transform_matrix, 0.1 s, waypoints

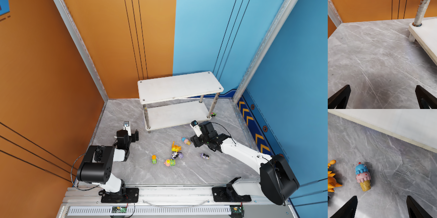R 310 -147 103, 56 23 -80, 50 -86 11, 72. L 378 302 72, 90 6 -44, 2 -100 -8, 96. Camera -120 60 897, 64 0 -77, -1 -100 -1
right matrix: 0.659 0.505 0.557 0.310 0.462 -0.857 0.229 -0.147 0.593 0.107 -0.798 0.103; gripper: 0.072
left matrix: 0.441 0.025 0.897 0.378 -0.065 -0.996 0.059 0.302 0.895 -0.084 -0.437 0.072; gripper: 0.096

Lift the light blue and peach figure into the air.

right matrix: 0.643 0.675 0.362 0.293 0.612 -0.737 0.287 -0.124 0.460 0.038 -0.887 0.098; gripper: 0.071
